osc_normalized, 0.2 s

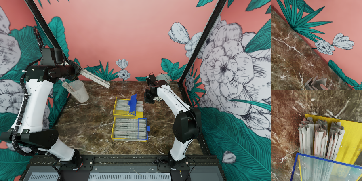R 382 -142 155, 21 26 -94, -98 2 -21, 25. L 447 283 396, 81 -8 -59, 42 -62 66, 13. Camera -52 -61 799, 64 -1 -77, 0 -100 1

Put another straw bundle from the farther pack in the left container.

[-0.015, 0.036, -0.103, -0.013, 0.083, 0.007, 0.45, 0.016, 0.098, 0.067, 0.125, -0.070, -0.036, 0.81]
